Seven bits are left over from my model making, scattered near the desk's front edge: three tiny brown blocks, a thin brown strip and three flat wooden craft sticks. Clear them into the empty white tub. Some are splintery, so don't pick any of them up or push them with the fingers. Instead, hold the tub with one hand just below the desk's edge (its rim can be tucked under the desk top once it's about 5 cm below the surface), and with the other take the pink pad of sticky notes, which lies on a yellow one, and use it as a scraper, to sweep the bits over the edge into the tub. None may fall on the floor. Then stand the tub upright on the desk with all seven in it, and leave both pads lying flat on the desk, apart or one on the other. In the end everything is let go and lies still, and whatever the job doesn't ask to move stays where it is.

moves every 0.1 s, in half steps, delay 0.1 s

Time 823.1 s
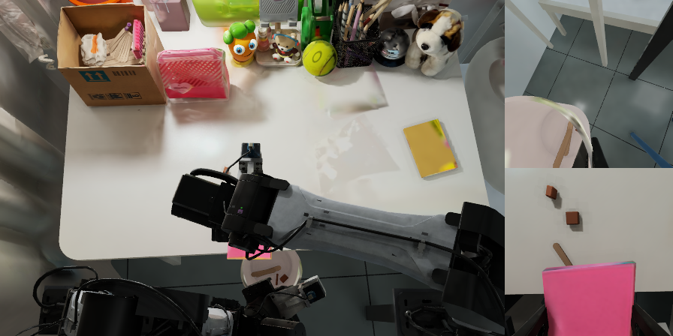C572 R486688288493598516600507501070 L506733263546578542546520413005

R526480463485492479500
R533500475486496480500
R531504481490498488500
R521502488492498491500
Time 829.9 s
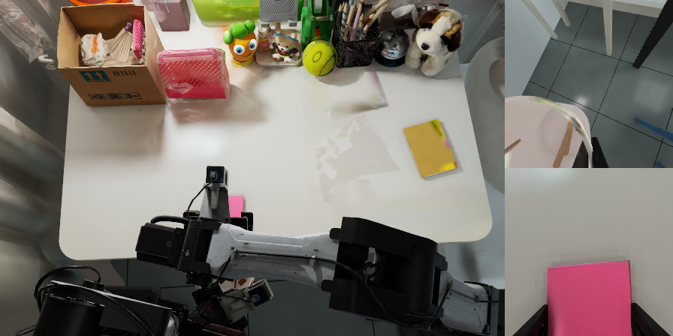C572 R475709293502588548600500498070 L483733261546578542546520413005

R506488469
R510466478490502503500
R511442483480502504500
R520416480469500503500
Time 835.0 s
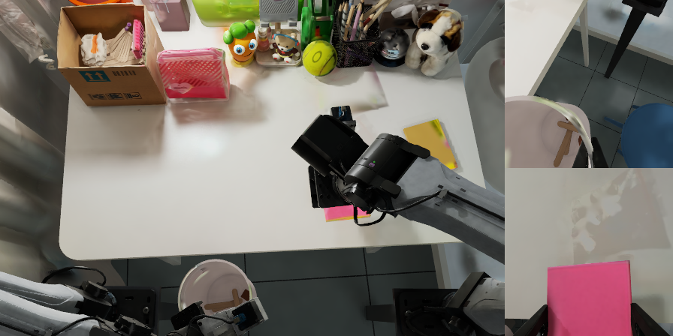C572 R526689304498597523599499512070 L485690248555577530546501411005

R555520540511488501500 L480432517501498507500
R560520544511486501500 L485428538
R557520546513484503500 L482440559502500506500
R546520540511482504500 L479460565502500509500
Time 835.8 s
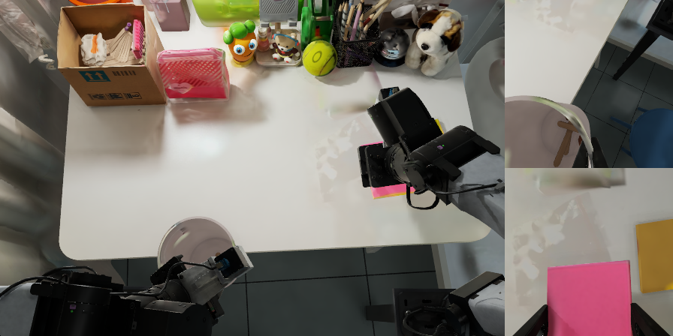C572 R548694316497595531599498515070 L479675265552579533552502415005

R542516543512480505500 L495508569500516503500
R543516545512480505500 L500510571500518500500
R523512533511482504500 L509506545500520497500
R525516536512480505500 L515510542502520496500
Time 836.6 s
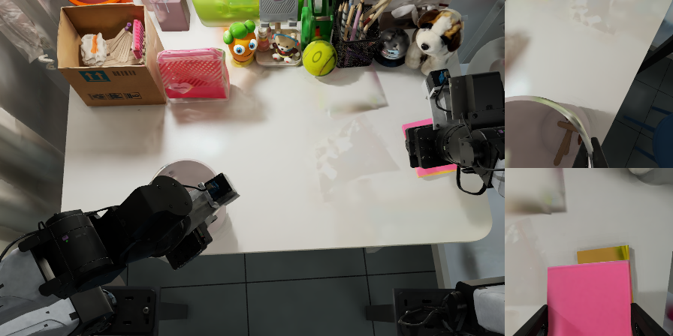C572 R567696327494592539598499518070 L474679288548582532552503415005

R516532531508482504500 L519520523504512492500
R506536523507484505500 L518518519504510492500
R494538518507486505500 L518512516504508492500
R491538511504488505500 L517508511502506490500
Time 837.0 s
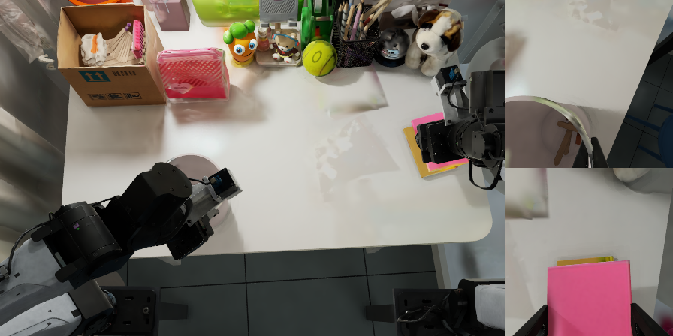C572 R572700330492591540597499522070 L474683291549582530549503413005

R491534511504492505500 L516504510501504492500
R491530511504492505500 L512506505499502493500
R489532509504494505500 L511506504
R490534506504494505500 L510506502
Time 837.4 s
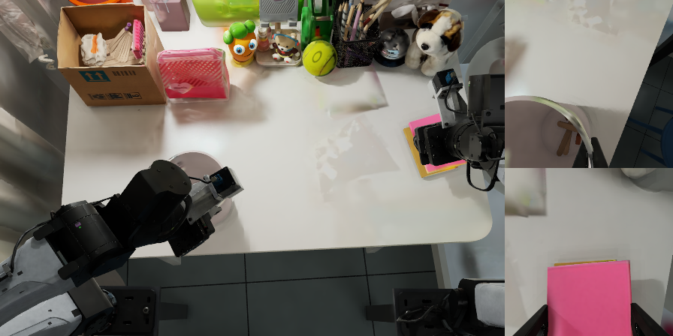C572 R572703331491591541597499524070 L475683292551580531548504412005

R488532505503494503500 L510506502
R488530505503494503500 L510506502
R490524506504494505500 L508506501
R490520503503494503500 L506508498
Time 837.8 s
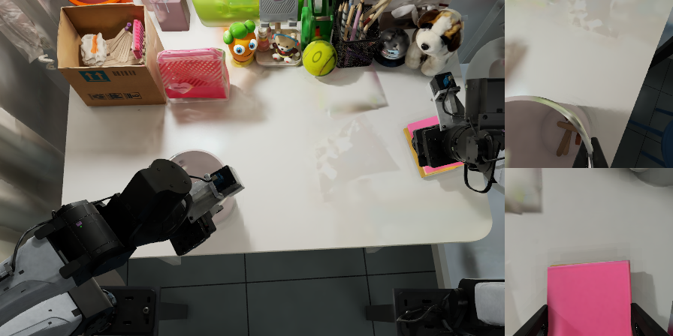C572 R572706331491591541597499524070 L476682292552579532548504412005

R490518503501494504500 L502508496
R490516503501494504500 L500508494
R490516503501494504500 L498508494
R490514503501494504500 L498508494
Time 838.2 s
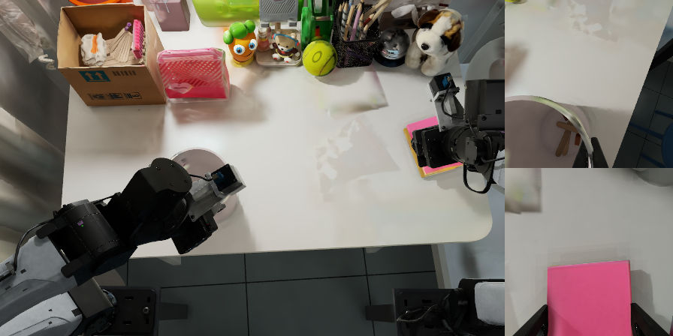C572 R571706331491591541597499525070 L477682293553578532548503412005

R491512502 L496508493
R493508501 L496508493
R494504500 L496508493
R497504497 L496508493
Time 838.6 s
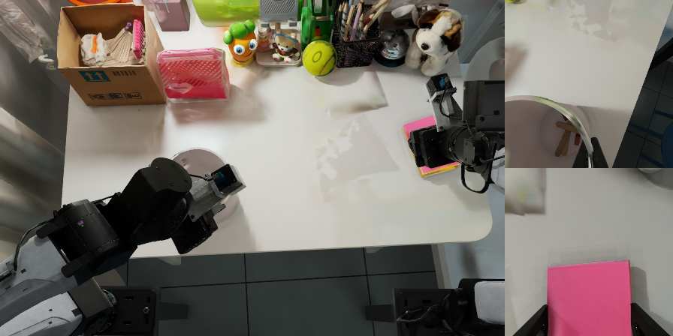C572 R570708332489590542596500526070 L477682293553578532547503412005

R499504496 L496508493
R499504496 L498508494
R499504496 L496508493
R499504496 L495508494
R499504496 L496508495
R499504496 L498508494
R499504496 L496508493
R499504496 L495508494
R502504496 L495508494
R502504496 L496508495
R500502497 L498508494
R499502496 L495508494
R499502496 L495508494
R500502497 L495508494
R500502497 L495508494
R500502497500502500525 L495508494497500503528
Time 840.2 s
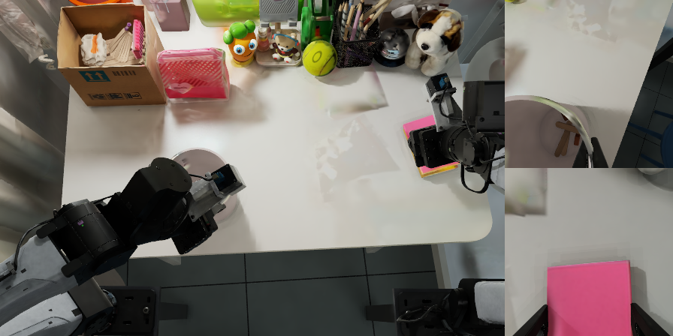C572 R570708332488590542596500527070 L477682293554578531547503412005

R500502497500500500525 L496508495498500504528
R500498500500502500516 L496504498498500504517
R501488510 L498496501
R500486513507502499500 L498494501
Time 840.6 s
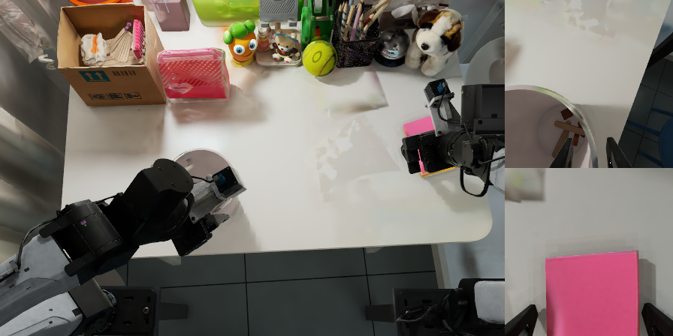C572 R570710329488591539596501527094 L476684292553579529547501412031

R502486514507502499500 L498494501
R502476514507502499500 L498484501
R502466514507502499500 L500472503
R503438510507500499500 L500444503
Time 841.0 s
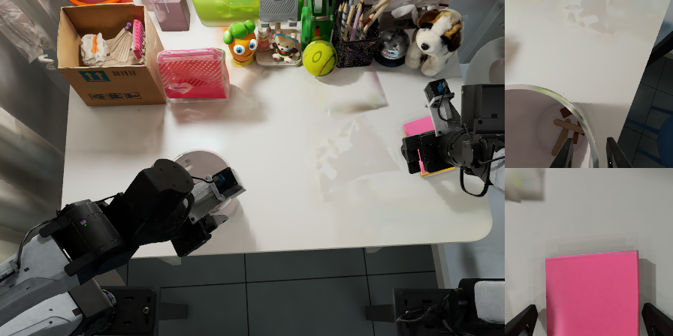C572 R570709330488591539596501527094 L476684291552580528547501412031

R504416505 L498420504
R507398489 L492402499504498499519
R508396472 L482396494504498499519
R509422461494500500500 L475418489501498502520
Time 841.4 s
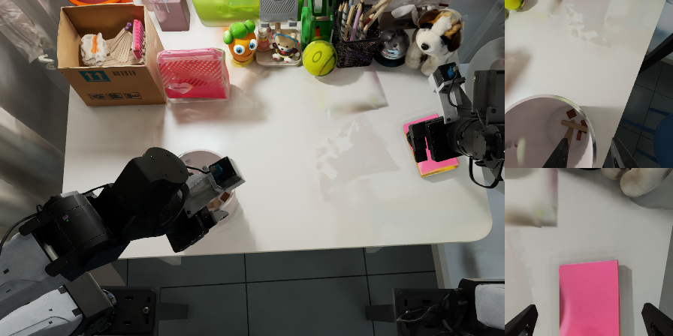C572 R570696332488589544596500526094 L477672292554579530547501412045

R508446460492500499500 L471442488500500503510
R504476465489498499500 L477474491497498505505
R502490477492498499500 L484490493
R503494487 L492492496
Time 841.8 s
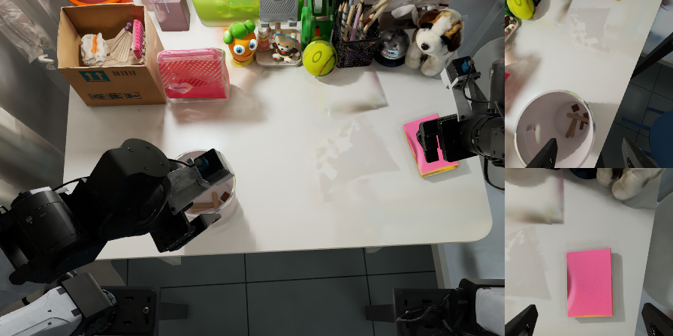C572 R571688328489590542597500525094 L474663291553580530548502412059

R502490496 L497490500
R503488500 L500488503
R501488502 L502486506505502496500
R501488504 L504486505505502496500
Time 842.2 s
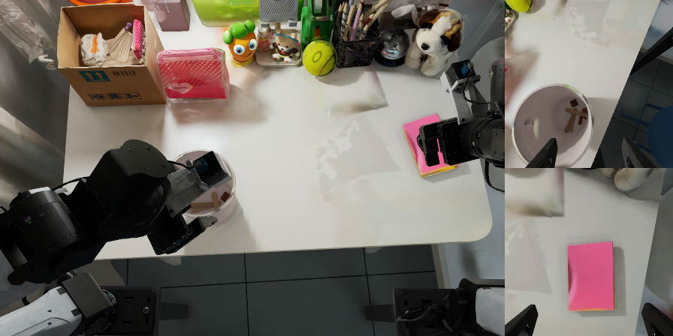C572 R571688326489591540597501525094 L473664290551581529548501412059

R500490503 L503490503
R500494503 L503492500
L503496500
L503498500
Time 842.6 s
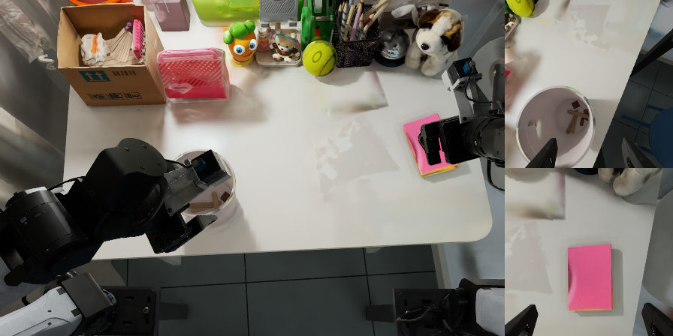C572 R572687327489590542597500526094 L473662290552580529547502412059

L503498503
hold
hold
hold
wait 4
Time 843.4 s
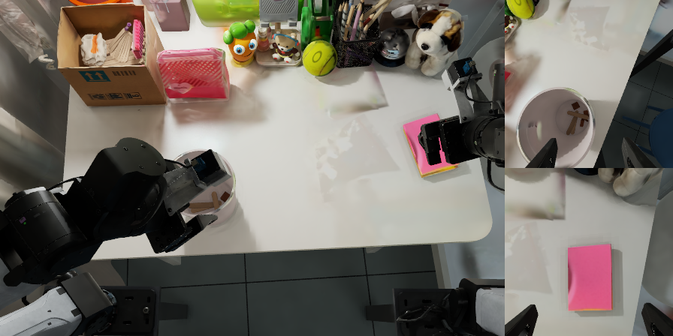C572 R572687327489590542596500526094 L473662290553580530547502412059

hold
hold
hold
hold
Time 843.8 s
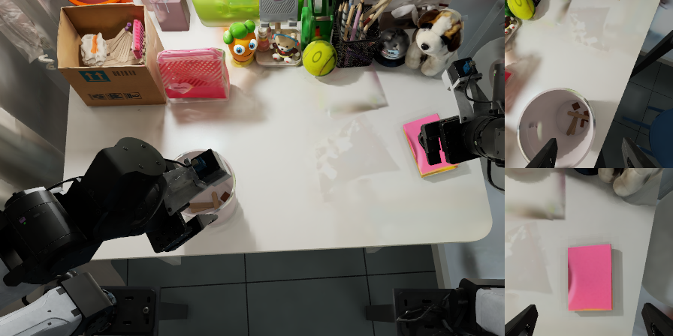C572 R572687327489590542596500526094 L473662290553579530547502412059

hold
hold
hold
hold
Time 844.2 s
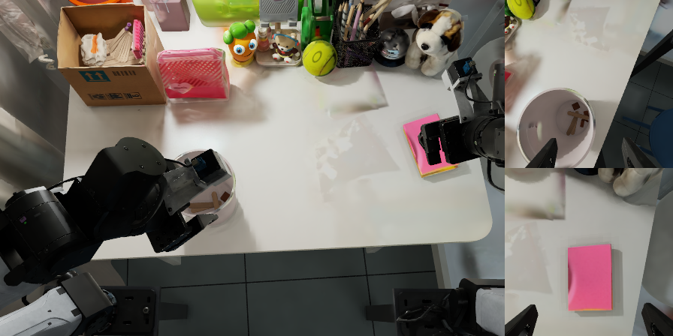C572 R572687327489590542596500526094 L473662290553580530547502412059

done
